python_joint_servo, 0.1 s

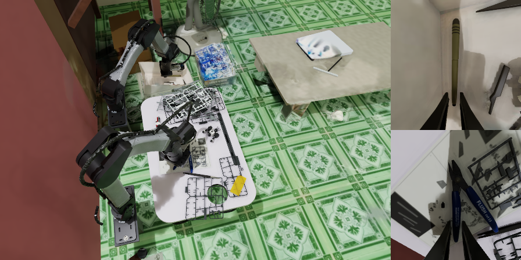R joints 33 91 48 -38 -2 -15, 231 -90 278, 10 11 -99, 75 -67 0, 21. L joints 48 155 90 -15 -16 48, 270 618 62, -10 31 -95, 0 -95 -31, 21. Camera 199 -537 1223, 12 52 -85, 98 -22 0
right.servo_j([0.580, 1.594, 0.834, -0.662, -0.035, -0.258])
right.gripper.move(0.021)
left.servo_j([0.835, 2.704, 1.563, -0.265, -0.287, 0.843])
left.gripper.move(0.021)

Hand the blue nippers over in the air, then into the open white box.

right.servo_j([0.582, 1.606, 0.845, -0.634, -0.036, -0.256])
right.gripper.move(0.011)
left.gripper.move(0.022)
